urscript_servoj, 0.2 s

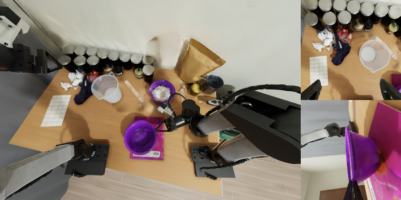R joints 36 106 13 64 -73 63, 105 -34 73, -36 92 -14, 4 -13 -99, 3. L joints 12 75 96 -81 5 12, 277 351 325, 51 1 -86, -3 -100 -3, 93. Camera 57 -2 572, 38 1 -92, 2 -100 0
servoj([0.6264, 1.8526, 0.2247, 1.1225, -1.2773, 1.0919]) # right
rq_move(246) # right
servoj([0.2064, 1.3076, 1.6753, -1.4144, 0.0934, 0.2146]) # left
rq_move(0) # left

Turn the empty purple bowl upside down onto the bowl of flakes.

servoj([0.6255, 1.5991, 0.2697, 0.8654, -1.2772, 1.0855]) # right
rq_move(255) # right
